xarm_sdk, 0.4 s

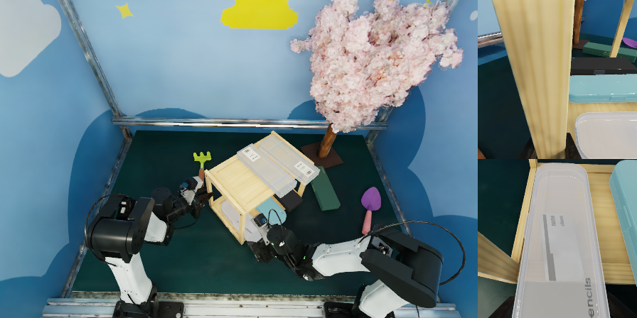R 232 -18 35, 59 51 -62, 66 -75 0, 71. L 363 155 105, 63 -76 -16, -77 -64 1, 18. Camera -129 56 877, 64 -1 -77, 1 -100 1
right.set_servo_cartesian([232.3, -18.4, 35.0, 179.6, -51.3, 41.3])
right.set_gripper_position(663)
left.set_servo_cartesian([362.8, 155.1, 105.2, 175.2, -80.7, -45.6])
left.set_gripper_position(170)

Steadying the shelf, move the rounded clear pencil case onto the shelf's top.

right.set_servo_cartesian([204.6, -48.9, 52.0, 180.1, -51.1, 39.6])
right.set_gripper_position(525)
left.set_servo_cartesian([362.8, 155.2, 105.2, 175.2, -80.7, -45.5])
left.set_gripper_position(0)
